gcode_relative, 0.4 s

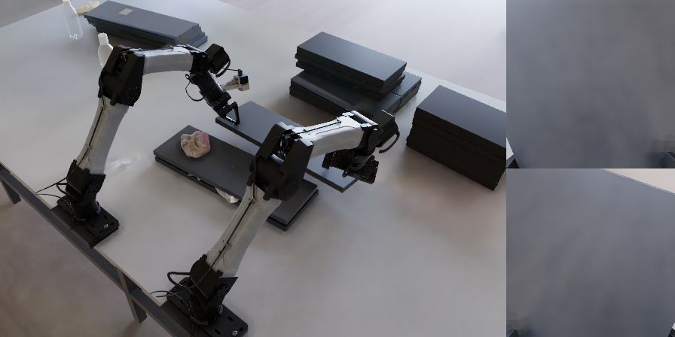R 517 -260 110, 34 33 -88, 39 -90 -19, 93. L 515 165 98, 31 -37 -88, -42 -88 22, 93. Camera -326 -648 937, 56 48 -67, 65 -76 0

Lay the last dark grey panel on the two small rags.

T1 G91 G1 X-27.0 Y19.5 Z1.1 A1.0 B0.6 C2.0 S91.6
T2 G91 G1 X-35.4 Y9.0 Z3.0 A-0.3 B0.7 C1.1 S92.0
